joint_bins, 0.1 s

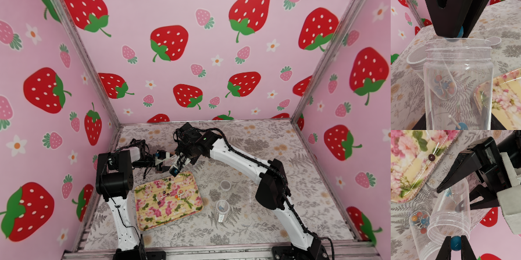R joints 50 133 130 -52 -1 -100, 378 144 169, 35 44 -82, 40 73 56, 13. L joints 6 124 76 -39 73 104, 397 186 91, 12 -95 -28, -95 -3 -30, 54. Camera -104 77 866, 68 0 -74, -3 -100 -2

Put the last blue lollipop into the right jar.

128 128 128 128 128 128 19 128 128 128 128 128 128 37
